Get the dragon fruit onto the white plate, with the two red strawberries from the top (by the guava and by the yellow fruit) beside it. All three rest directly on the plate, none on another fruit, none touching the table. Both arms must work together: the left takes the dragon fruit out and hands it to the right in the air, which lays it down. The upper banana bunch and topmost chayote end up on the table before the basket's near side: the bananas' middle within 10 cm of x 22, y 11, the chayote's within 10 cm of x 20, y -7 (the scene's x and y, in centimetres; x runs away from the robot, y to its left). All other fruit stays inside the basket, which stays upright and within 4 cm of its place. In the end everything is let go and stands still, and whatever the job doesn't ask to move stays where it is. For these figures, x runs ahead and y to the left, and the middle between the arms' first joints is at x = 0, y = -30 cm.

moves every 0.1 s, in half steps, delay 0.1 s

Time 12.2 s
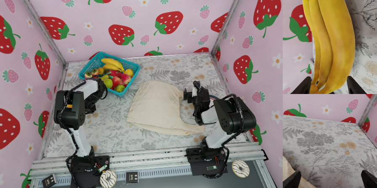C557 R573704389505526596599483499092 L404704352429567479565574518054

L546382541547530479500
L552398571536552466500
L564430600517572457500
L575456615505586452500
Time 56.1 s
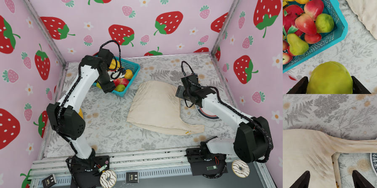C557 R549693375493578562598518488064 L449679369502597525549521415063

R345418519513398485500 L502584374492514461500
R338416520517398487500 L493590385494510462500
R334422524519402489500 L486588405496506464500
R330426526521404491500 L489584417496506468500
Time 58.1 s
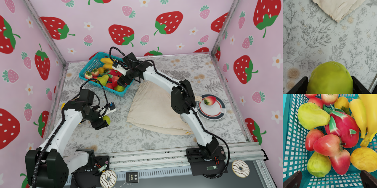C557 R462696403443575535548495588089 L444702336531593517547501412063

R490464501506496506500
R490466501506496506500
R494476500
R498492498
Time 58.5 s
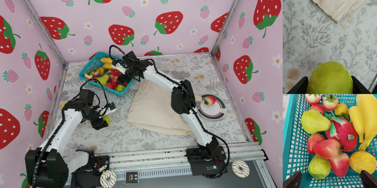C557 R461693404441572536546494588089 L444702336531593517547501412063

R502494498
R502494500
R502496500
R502496500
R502496500
R502496500
R502496500
R502496500
R502496500
R502496500
R494508504 L498516500
R488522505500504500500 L498532500
R475540509 L498550500
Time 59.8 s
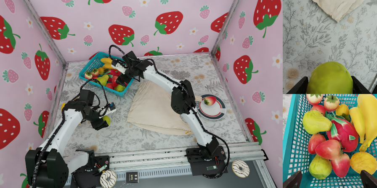C557 R461693403440572535546494589089 L444704335531594516547499412063

R465562514500508500500 L500558508
R457580523500508500500 L499558514506500500500
R454598529500510498500 L499554518508500500500
R458596534500510498500 L501540522510500501500
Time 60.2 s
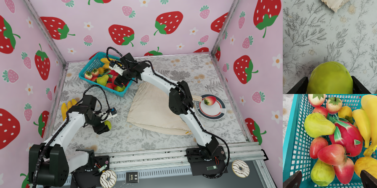C557 R455698404440572535546494589089 L444715333531594513547497412063

R462584536500510498500 L499528522510500501500
R468564534500508500500 L499514522510500501500
R476556527498508498500 L499508520510500501500
R493556512494508494500 L497508518508500500500
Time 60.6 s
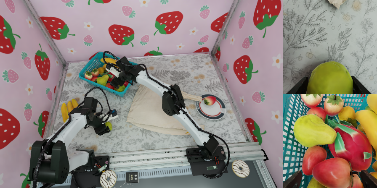C557 R448703409438568538547493588089 L444717334532594514547498412063

R504560502492506492500 L497508516508500502500
R510562497491506489495 L497508514508500502516
R508556498492506492495 L495508514506500502516
R504538502496506494490 L495506512506500502511
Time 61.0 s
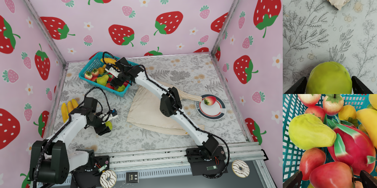C557 R448708409440571537547494588085 L444719335532593516547499412078

R502526504498506496490 L497500510
R500518506500504498490 L498498504
R500524504498504498490
R502530500496502496490
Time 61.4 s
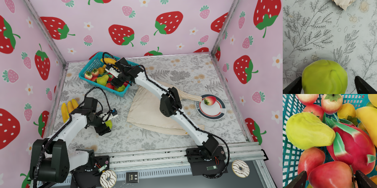C557 R448707409441571539549494587069 L444719336531593518547501412078

R502524500498502496490
R502518498498500498490
R504516498498500498490
R504516498498500498490
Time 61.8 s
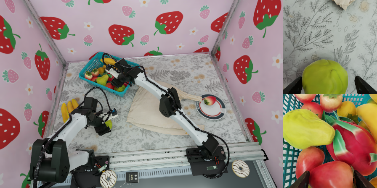C557 R448710410441570539550493587064 L444719336531593518547502412078

R506506494496500496495
R509500491494500496495
R510498493496500496495
R506504496496500498505
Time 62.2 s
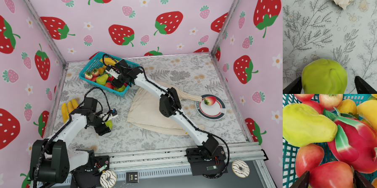C557 R448710410441571539550494587064 L444719336531593518547501412078

R504502496
R506500494
R504500496
R504500496
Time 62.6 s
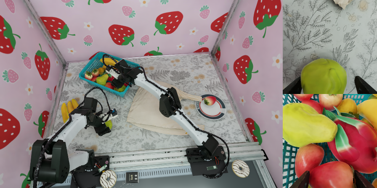C557 R448711410441571539550494586064 L443719336531593518547501412078

R504500496
hold
hold
R500500498500498500522
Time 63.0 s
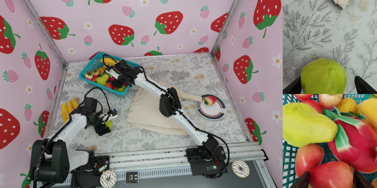C557 R448711409442571539550494586064 L443719336531593518547501412078

R500500498500498500522
R500498500500498500514
R487474509508498508500
R485472511508500508500
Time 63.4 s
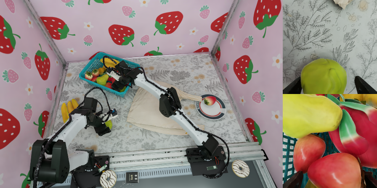C557 R450714407445576535549495587085 L443719336531593518547501412078

R485476511508500508500
R502460504508500508500
R521462491506500504500
R542442474502500504500
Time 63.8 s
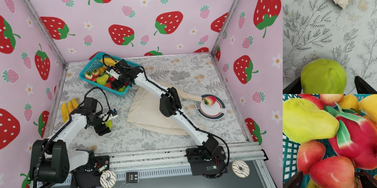C557 R451714406445576535549495587085 L443719336531593518547501412078

R546390473507500510500
R553372477505500518500 L494478496
R555364485503500524500 L486456493
R565346486494498534500 L484420497
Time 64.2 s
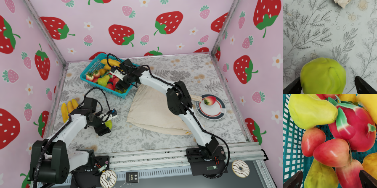C557 R461702400444576533549498587085 L442717335530594517548501412078

R575334489489498541500 L486392507500502500500
R597346482483498545500 L512388539496500500500
R614360471477498547500 L535398558488498499500
R625382461475496545500 L555412585482492501500
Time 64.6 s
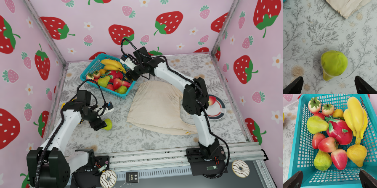C557 R477679400431566530550513586085 L442700342530593520548503412078

R627394458475494547500 L564416600482486501500
R631410454475494547500 L555426620484474503495
R635420450475494545500 L544436631484464505495
R640428446477494543500 L523466642484454505490
